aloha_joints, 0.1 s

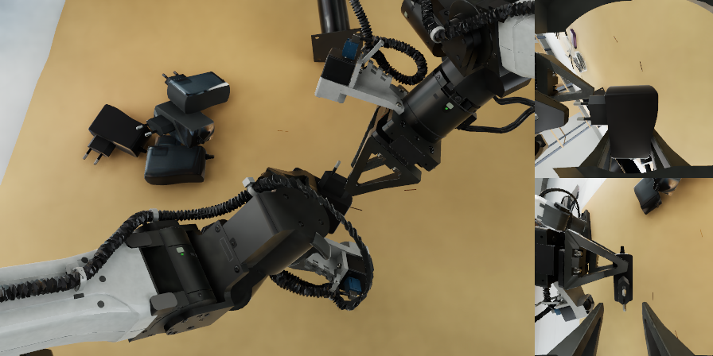R joints 28 110 78 -59 -49 -37, 247 -34 110, -36 66 -65, 77 -18 -61, 48. L joints -62 84 38 -3 -28 73, 233 35 82, 68 -30 -67, -52 44 -73, 43. Camera -4 0 701, 38 10 -92, 3 -99 -10
[-1.088, 1.469, 0.660, -0.046, -0.482, 1.274, 0.46, 0.491, 1.917, 1.366, -1.031, -0.857, -0.646, 0.51]

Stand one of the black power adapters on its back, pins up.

[-1.088, 1.469, 0.660, -0.046, -0.482, 1.274, 0.41, 0.522, 1.965, 1.415, -1.043, -0.851, -0.638, 0.51]
